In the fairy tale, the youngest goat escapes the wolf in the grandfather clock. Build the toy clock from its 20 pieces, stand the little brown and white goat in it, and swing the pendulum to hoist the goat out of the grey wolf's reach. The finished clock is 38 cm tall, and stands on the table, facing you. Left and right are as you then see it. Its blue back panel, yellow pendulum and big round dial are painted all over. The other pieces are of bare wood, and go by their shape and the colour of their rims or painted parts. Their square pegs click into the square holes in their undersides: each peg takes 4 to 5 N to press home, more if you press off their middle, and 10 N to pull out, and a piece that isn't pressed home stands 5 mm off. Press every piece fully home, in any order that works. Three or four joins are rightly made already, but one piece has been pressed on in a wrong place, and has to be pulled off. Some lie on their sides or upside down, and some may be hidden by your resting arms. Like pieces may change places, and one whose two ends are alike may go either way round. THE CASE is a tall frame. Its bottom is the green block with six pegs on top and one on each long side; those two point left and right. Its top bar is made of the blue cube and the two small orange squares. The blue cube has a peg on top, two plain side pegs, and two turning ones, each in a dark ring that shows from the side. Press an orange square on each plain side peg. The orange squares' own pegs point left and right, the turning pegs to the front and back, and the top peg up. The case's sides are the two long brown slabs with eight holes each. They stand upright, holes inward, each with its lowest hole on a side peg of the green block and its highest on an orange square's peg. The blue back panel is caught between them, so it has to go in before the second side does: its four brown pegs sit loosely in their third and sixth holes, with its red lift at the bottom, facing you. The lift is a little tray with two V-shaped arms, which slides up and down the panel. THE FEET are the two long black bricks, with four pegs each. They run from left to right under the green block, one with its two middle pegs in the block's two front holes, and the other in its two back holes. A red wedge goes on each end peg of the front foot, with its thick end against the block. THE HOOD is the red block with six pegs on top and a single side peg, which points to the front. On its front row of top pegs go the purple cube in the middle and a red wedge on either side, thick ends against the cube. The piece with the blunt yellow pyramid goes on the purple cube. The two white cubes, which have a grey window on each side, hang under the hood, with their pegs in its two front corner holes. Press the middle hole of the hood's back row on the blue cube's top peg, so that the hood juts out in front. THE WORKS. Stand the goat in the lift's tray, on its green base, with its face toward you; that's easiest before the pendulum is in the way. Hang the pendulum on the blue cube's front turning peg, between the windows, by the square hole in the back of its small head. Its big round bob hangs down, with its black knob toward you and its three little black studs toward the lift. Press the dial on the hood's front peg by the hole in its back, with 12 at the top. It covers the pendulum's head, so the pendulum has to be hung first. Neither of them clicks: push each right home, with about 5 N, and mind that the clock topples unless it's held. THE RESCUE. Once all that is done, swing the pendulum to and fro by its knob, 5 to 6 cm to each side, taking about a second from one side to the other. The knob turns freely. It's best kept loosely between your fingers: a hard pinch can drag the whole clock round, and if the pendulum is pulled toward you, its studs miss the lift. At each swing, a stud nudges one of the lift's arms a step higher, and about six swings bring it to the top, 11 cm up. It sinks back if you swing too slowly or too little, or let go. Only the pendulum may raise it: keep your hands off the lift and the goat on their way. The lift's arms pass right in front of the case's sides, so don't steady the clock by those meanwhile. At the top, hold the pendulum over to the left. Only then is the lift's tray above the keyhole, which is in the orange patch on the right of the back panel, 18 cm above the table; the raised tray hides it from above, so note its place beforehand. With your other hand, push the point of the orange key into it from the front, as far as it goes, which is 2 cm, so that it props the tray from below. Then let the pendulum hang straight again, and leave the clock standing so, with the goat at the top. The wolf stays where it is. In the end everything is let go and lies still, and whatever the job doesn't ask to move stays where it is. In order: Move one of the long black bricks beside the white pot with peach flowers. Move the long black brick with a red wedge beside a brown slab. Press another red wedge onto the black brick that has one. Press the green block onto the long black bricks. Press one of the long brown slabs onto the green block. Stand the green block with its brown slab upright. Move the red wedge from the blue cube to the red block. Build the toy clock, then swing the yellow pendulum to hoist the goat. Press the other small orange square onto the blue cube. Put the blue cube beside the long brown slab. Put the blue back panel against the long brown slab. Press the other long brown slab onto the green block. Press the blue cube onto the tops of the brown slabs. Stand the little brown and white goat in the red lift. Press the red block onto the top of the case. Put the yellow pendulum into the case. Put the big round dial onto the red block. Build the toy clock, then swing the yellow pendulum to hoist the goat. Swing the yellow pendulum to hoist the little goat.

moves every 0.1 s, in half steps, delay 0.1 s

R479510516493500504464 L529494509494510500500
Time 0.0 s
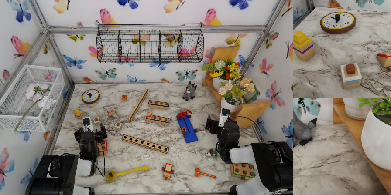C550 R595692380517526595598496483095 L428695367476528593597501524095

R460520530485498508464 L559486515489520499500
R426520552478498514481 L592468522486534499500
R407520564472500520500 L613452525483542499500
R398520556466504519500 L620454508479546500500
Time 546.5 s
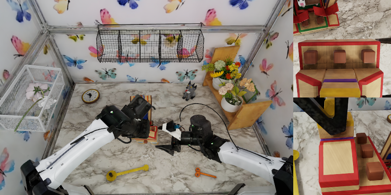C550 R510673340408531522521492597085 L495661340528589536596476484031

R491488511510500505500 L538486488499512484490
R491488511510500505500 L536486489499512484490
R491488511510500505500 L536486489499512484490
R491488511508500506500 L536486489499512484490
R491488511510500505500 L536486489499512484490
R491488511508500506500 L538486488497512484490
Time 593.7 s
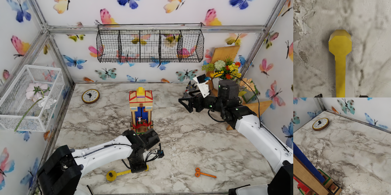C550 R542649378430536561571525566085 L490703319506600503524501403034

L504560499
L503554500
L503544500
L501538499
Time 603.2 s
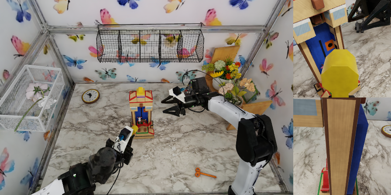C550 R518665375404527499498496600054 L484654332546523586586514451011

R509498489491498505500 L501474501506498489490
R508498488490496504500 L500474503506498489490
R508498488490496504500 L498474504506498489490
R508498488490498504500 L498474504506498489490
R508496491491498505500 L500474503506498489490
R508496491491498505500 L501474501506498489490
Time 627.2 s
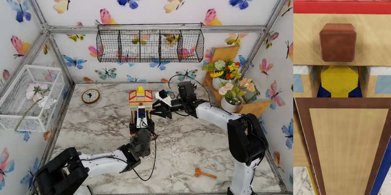C550 R502669374403525499499500600031 L493657365495498600600498505021

hold
L497502497
L497502497
L497502497
L497502497
L492504473
L488508447
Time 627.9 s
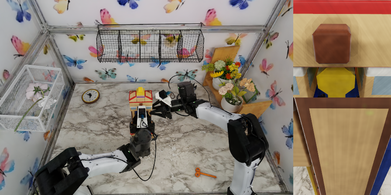C550 R502669374403525499499500600031 L493658365496498600600499504029

L487506428
L489490421503498495500
L459504445493490504508
L427524469484486515508
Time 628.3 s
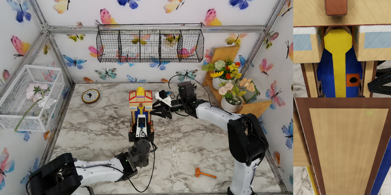C550 R502669374403525499499500600031 L493661355499499600600501501030

L396550480472486520505
L381570483462488520500
L384586505451488514500
L394596525443488508500
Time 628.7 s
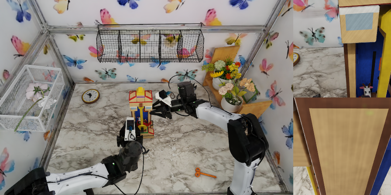C550 R502669374403525499499500600031 L478664352492510599600506507037

L399614537436484498500
L406612536436482488500
L404580548446474473500
L400550562458464465500
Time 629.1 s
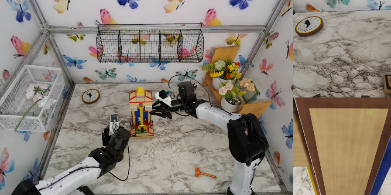C550 R502669374403525499499500600031 L458680359477539589597511520037

L418516592472464466500
L441494614482470471500
L461490631486480475500
L468492636490486480500
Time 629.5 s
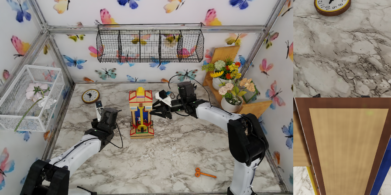C550 R502669374403525499499500600031 L442685374466557574592503539037

L463502632491488481500
L457512629491488484500
L445524621491488484500
L438532617492488485500
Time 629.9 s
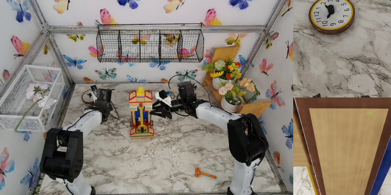C550 R502669374403525499499500600031 L434687397465565568588498547037

L427540608494488487500
L417544606497486487500
L425538593500488492500
L437532580503490495500
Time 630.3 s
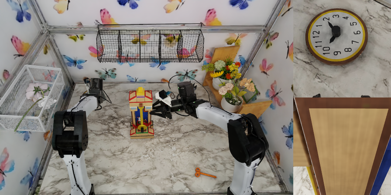C550 R502669374403525499499500600031 L421695415465569563584494554037

L463524557501494499500
L479520543
L492508524
L495500512
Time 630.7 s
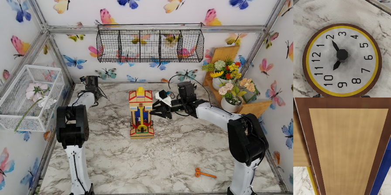C550 R502669374403525499499500600031 L415701424464570561582492557037

L497486505
L499476501
L499476501
L498476504
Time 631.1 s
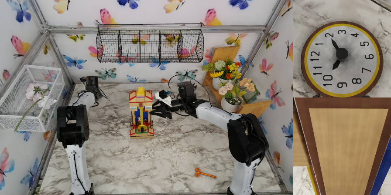C550 R502669374403525499499500600031 L415702424464571561582492557037

L498474504
L498474504
L498474507
L498474507
L498474507
L498474507
L498472507
L498474507
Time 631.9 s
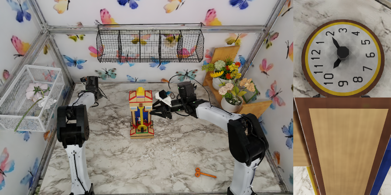C550 R502669374403525499499500600031 L415702424464571560582493557037

L498476504
L497480503
L500480503
L500480503
L499480501
L500480503
L498480504
L498480504
L498480504
L498480504
L498480504
L500482503
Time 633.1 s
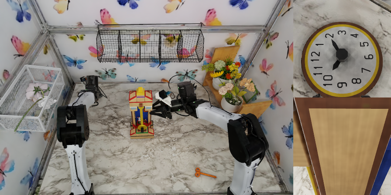C550 R502669374403525499499500600031 L415701424464571561582492557037

L499484501
L499486501
L499486501
L494490511
L489492521
L484506530
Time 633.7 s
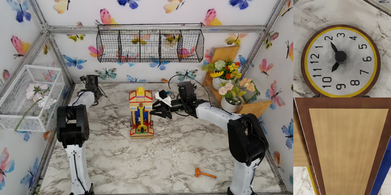C550 R502669374403525499499500600031 L415699425464570562582492557037

L478532533
L476568527490498501500
L475586523487498501500
L478584520489498499500
